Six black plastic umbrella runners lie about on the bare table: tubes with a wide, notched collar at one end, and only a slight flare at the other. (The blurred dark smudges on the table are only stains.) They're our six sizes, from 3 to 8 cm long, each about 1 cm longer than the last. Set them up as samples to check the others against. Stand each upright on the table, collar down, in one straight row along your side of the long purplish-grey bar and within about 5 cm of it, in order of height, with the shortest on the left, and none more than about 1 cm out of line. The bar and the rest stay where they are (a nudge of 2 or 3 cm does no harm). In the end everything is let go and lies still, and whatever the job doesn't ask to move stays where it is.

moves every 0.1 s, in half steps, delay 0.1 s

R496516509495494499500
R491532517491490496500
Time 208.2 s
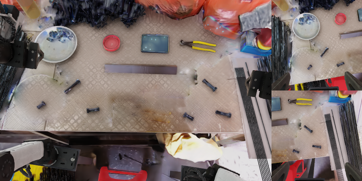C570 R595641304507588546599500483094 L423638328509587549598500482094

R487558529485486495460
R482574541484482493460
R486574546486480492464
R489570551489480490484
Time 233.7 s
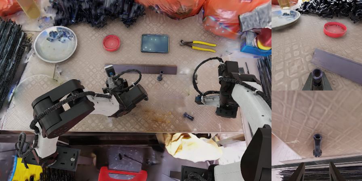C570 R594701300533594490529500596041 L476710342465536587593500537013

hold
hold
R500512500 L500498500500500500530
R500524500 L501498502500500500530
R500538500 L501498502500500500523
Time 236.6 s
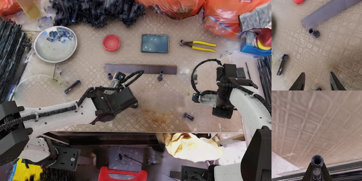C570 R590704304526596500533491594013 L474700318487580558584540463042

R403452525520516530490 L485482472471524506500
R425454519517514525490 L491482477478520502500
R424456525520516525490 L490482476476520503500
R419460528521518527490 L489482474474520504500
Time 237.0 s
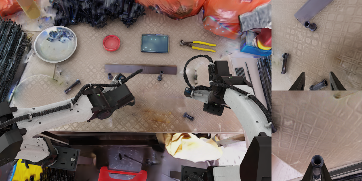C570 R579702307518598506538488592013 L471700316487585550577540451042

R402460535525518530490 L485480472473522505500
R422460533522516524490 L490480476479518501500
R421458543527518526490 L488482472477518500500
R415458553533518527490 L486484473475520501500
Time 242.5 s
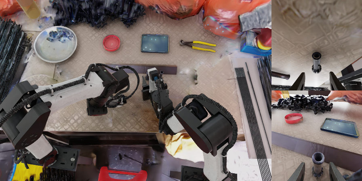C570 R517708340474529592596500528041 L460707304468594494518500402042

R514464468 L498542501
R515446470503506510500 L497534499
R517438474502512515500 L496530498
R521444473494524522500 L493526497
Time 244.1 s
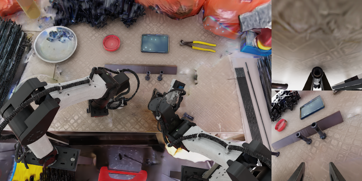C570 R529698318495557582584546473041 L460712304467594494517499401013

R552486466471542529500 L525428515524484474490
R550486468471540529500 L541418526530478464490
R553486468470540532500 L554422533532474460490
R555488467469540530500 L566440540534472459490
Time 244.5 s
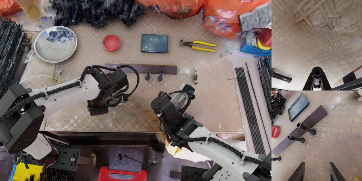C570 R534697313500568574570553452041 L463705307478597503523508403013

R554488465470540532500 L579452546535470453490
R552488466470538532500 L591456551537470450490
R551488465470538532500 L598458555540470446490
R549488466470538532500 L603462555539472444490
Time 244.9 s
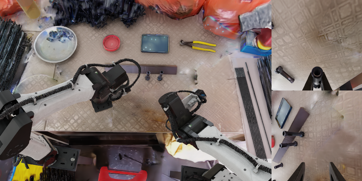C570 R540697309501578563550554433041 L470702313491598515537517409013

R546488463470536532500 L603466555541472443490
R546488463470536532500 L598468555542472445490
R545488462470534532500 L599466557543472444490
R542490461470534532500 L599462564545472443490
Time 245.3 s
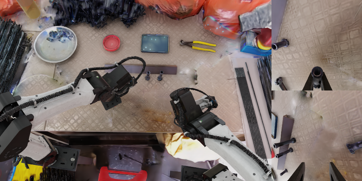C570 R546697306499586552528550418041 L481703317507596528550521416013

R539490460471534534500 L599458572547472442490
R535492461471534534500 L596458575547470442490
R531492463471534534500 L596458578547470442490
R524490467471532534500 L587464576548470443490
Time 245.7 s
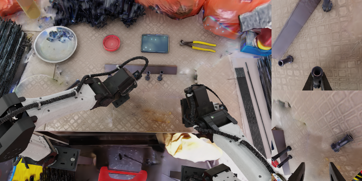C570 R552698302493591541505541409041 L491703325521587545563523426013

R521492469469532535500 L577470575546470445490
R515492470470532536500 L565468570546470445490
R513498471468532536500 L560462569548470441490
R508502470468532536500 L554458563549470438490
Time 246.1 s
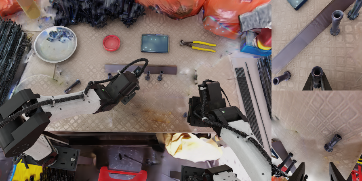C570 R556699300484593532483529406041 L496707332528575560575523438013

R506502471466532537500 L551456558551470437490
R502502473468532536500 L547454551550470435490
R502502476468532536500 L537460543546472437490
R498502478473524528500 L528464532545472438490
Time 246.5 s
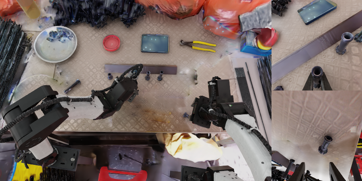C570 R557701299473594523464512407041 L500707338533554577586517451013

R499502479480518521500 L522470524542472442490
R496496481487510513500 L517474518536476451490
R499492482489506509500 L512480512526482459490
R500492484490504506500 L507486508517488469490
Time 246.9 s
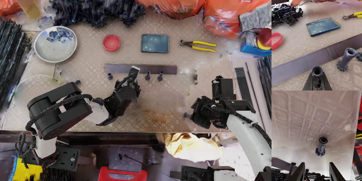C570 R557702299468593520458505409041 L503707341533533588592508463013

R501494483491504505500 L505492504510492478490
R502492485491504505500 L505496501507494484490
R504492484493504504500 L504502500504496488490
R502492485492504502500 L504502500503498489490
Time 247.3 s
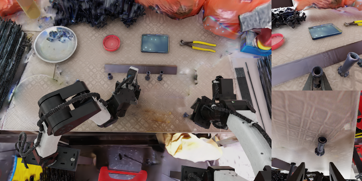C570 R557702298467593519457503410041 L503707342533528590594503465013

R502492487494502501500 L505502497502498492490
R500492493 L505502497500498493490
R501494497 L504502495500498493490
R499496498 L504502495499498494490
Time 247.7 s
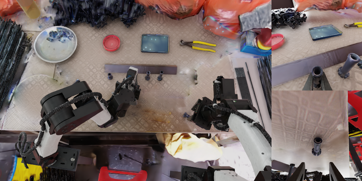C570 R557702296466593516457499410041 L503707343533527591594503465013

L504502495
R501496502 L505502497
L505502497
L505502497
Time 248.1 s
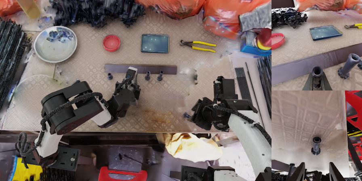C570 R557701296466593516457500410041 L503707343532526591594500467013

L505502497
L505500497
L505500497
L504500500
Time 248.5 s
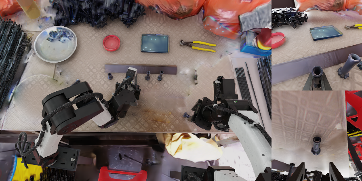C570 R557701296466593516457500410041 L503707342532526591595500467013

L504500500
L504500500
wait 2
R501512502 L503500501501502502530
R499524503 L502500499501502502530
R499538503 L501498502502502499523
R499552503500498500500 L503484505504500495500
R500560500 L499474498505500492500
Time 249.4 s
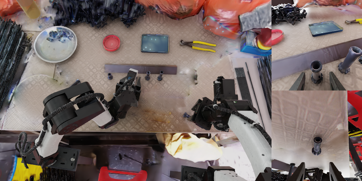C570 R557703297466593517457501410041 L503710341532529590594502466042

R500558500 L494468490505498492500
R499546503 L485460474505498492500
R499538503 L476450463505496492500
R501532502 L469438463499486482500
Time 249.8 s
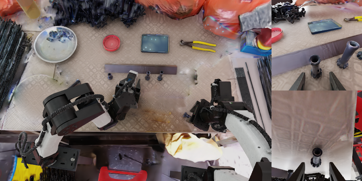C570 R557708297466593516457500410041 L502710337534531589593504464042

R500528500 L459434471494474474500
R500526496 L448442475486462469508
R499524494 L435456476481456467508
R499524494 L425470480476452468505
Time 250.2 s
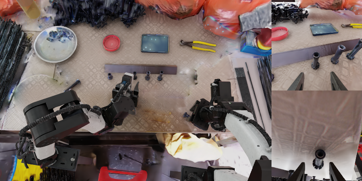C570 R557708298466593517456501410041 L499702332530533590595489472049

R500524493 L416478480473452470500
R499520494 L413484482471450471500
R499510498 L411484483471452471500
R498504501501498502460 L411486488472452473500
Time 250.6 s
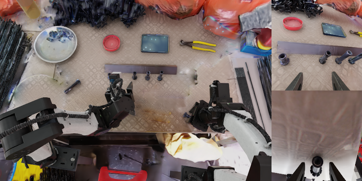C570 R557711297466593516457499410041 L491699329519543588596472493049

R500502500501498502460 L412484492474450471500
R499502498500500500481 L415482497474450469500
R501500497500500500487 L419480502473452467500
R496486498501494495487 L424480501473454467500
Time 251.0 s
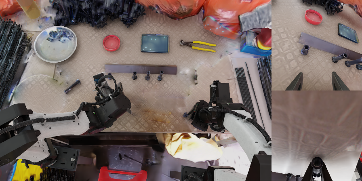C570 R557711297466592517457500410013 L480699327507554584590460518049

R495470499503488489487 L428482501472458465500
R486456504505474481490 L430484500472458465500
R477442509509464472490 L430484500472460465500
R473440516513458467490 L433484501472460465500
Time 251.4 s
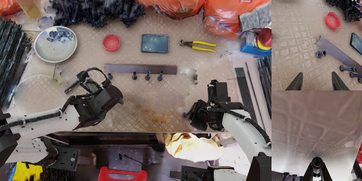C570 R554708298468594515466504406013 L469698328500566575577452542049

R473446514512458465490 L437484500472462465500
R474458511511458463490 L439484499472462465500
R473462514512458462490 L442486500472464465500
R472470515512458462490 L442486500472464465500
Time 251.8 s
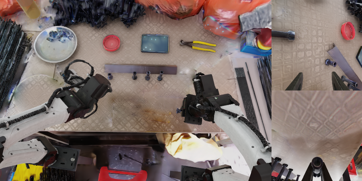C570 R547702301477596517490515402013 L459698329497576564558449563049

R471476517512460462490 L443486499472466465500
R468478521514460461490 L445486498472466465500
R466476525517460462490 L449486496474466464500
R464476529521460462490 L453486495475466466500
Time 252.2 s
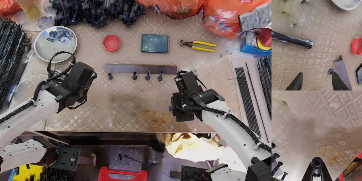C570 R539701303486597519515521403013 L450699330498586551536453580049

R462476530523462461490 L459488494475468466500
R459478534525462460490 L466488494474468464500
R458476539528464460490 L471492494472468465500
R454476544530464461490 L476498491471466466500
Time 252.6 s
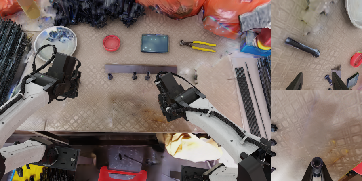C570 R530701305497597525539525411013 L443698331505591541513459590049

R452474548533464462490 L479504489469466467500
R446474553536466462490 L485504486468466466500
R442472555538466463490 L486502488468466466500
R435470560544468464490 L490502487468464466500
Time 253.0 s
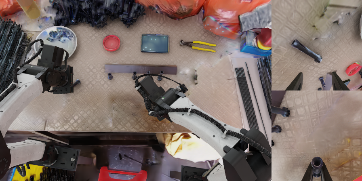C570 R522701308507594535560524423013 L439700331513595529491472596050

R430468563546470463490 L492502486468464466500
R425466566547472465490 L495504487468464466500
R424464568548474464490 L496506486468464466500
R424464568550476463490 L499506487475472473500
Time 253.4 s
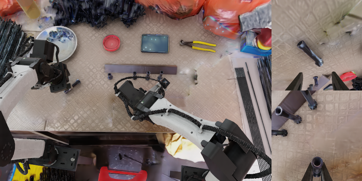C570 R512702314514586550576523439013 L437702332523595519471488595050

R422462568552478462490 L501506486480480479500
R418462570552480462490 L503500486487488487500
R417460571554484461490 L502496487492492491500
R423460569552488462490 L500494488494494494500
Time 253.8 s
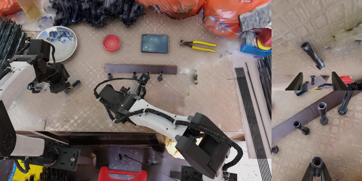C570 R499703322520573566587518454013 L437703331529594515465496593050

R430460565550492463490 L498496489492496495500
R444460562545498466490 L497496488493496497500
R453462558542502468490 L497496488493496497500
R473466553537504473490 L498496489495496499500
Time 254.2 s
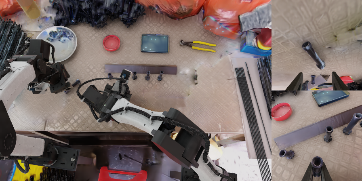C570 R490704331526558577591511460013 L437703331530594515464497593050

R491472547535508472490 L499496494
R505476539531508474490 L498494497
R505478539530510480490 L500494500
R506480534527510484490 L499496503
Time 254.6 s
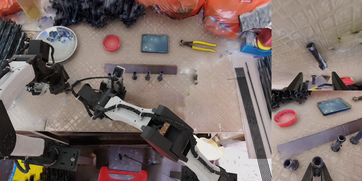C570 R489705335533548581592504461013 L437703329530595513462500593050

R506480534527510486490 L501496502
R507482531525510487490
R506484526525510487490
R503484524524508490490
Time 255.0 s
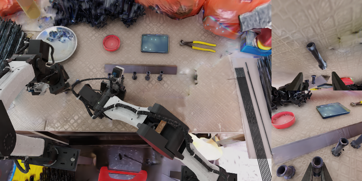C570 R490708338537542583591500460013 L437703329530595513462500593050

R501484521523508491490
R502484520521508492490
R503488517518508494490
R503492517516508495490
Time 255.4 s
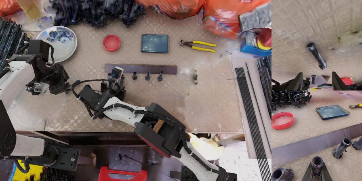C570 R490709339538538584591499459013 L437703329530595513462500593050

R502496515514506496490
R501496513512506497490
R503496512511506498490
R503496510510506497490
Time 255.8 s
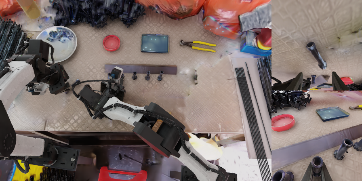C570 R490709340539536585591500458013 L437703329530594513462499593050

R503496510510504497490
R503496510510506497490
R503496510510506497490
R504496507508504498490
R505496504
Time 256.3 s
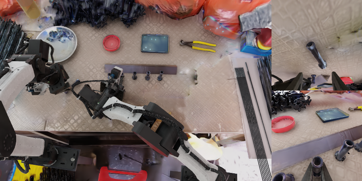C570 R490709341540533585590501457013 L437702330530594513462499593050

R504496502
R503496501
hold
hold
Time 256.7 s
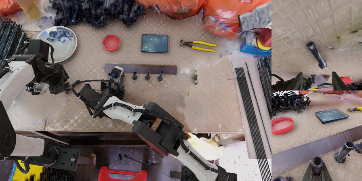C570 R490709341541533585590501457013 L437702330530594513462499593050

hold
hold
hold
hold
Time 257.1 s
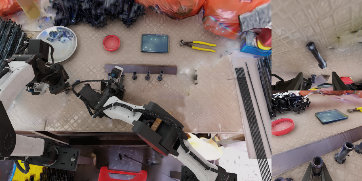C570 R490709341541532585590502456013 L437702330530594513462499593050

hold
R501502497499500498521 L501512502
R499500498499500498521 L501522502502498499500
R499500498499500498518 L499538503
L500552500499496498500
R497494490 L501556497
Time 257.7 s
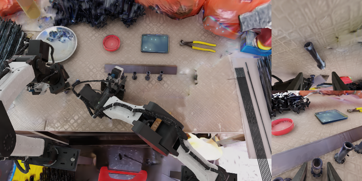C570 R490709341541532585590501456033 L437704330530594515462497592050

R494486485 L502558499
R490472471 L501552497
R482456457499498503500 L502546496
R481434441496496505500 L501538495
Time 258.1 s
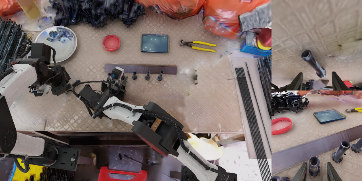C570 R491709339542532585590499456033 L437708331530594516461497592050

R488416433491494508500 L502534492
R493408446493496511500 L501532490
R511394449490496515500 L502530487495500499500
R531402447487496513500 L502530487493500500500
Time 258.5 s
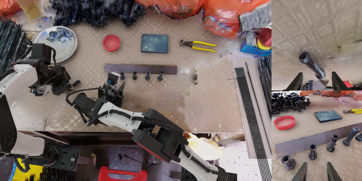C570 R489700331539534585591500458033 L437708331530594516461496592050

R543414439480496510500 L502530485493500500500
R549418445478494511500 L501524490
R555424448478492511500 L501514495
R565428449478492511500 L500506500
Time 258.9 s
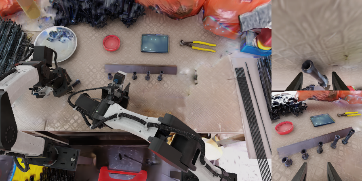C570 R496689325537541583591500460033 L437712330530594514461499592050

R544446464484494508500
R549450473482494506500
R558456477480492505500
R580452473477492504500
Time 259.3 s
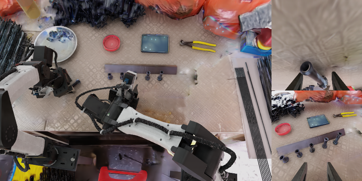C570 R504683320534546582593499462033 L437712330530594515461498592050

R560450483484494508500
R556446485485492509500 L501500497499500498460
R561456482481490507500 L501500497500500500460
R577460477478490506500 L502500499500500500469
